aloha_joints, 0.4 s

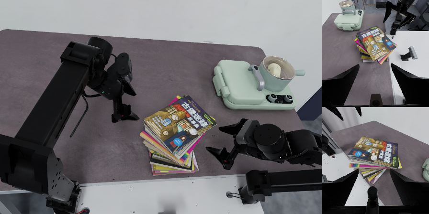R joints 78 29 42 -52 26 17, 114 -139 210, 58 58 -57, 73 -68 4, 87. L joints -21 77 81 -76 41 63, 205 111 261, 0 -70 -71, -100 -1 1, 88. Camera -251 201 839, 60 -23 -77, -14 -97 18
[-0.366, 1.337, 1.406, -1.328, 0.715, 1.093, 1.00, 1.356, 0.502, 0.729, -0.912, 0.460, 0.295, 0.99]

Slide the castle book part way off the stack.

[-0.366, 1.337, 1.406, -1.328, 0.715, 1.093, 1.00, 1.720, 0.754, 0.600, -0.751, 1.004, 0.817, 1.00]
